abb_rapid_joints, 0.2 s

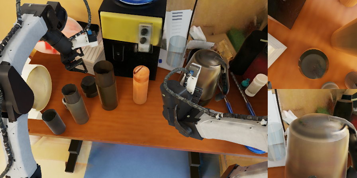R joints 42 82 36 25 74 18, 337 -223 198, 83 -54 -10, -54 -84 4, 0. L joints -7 121 124 -81 24 63, 431 189 187, 12 -42 -90, -95 -30 1, 93. Camera -93 -2 715, 60 -1 -80, -1 -100 1
T_ROB_R: MoveAbsJ [41.8,82.1,35.6,25.1,74.0,18.5], vmax, fine, tool0;
T_ROB_R: g_MoveTo 0.0;
T_ROB_L: MoveAbsJ [-7.2,121.4,123.8,-81.5,23.6,63.1], vmax, fine, tool0;
T_ROB_L: g_MoveTo 92.6;

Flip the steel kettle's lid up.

T_ROB_R: MoveAbsJ [41.7,81.9,36.7,24.9,73.8,18.5], vmax, fine, tool0;
T_ROB_L: g_MoveTo 93.2;
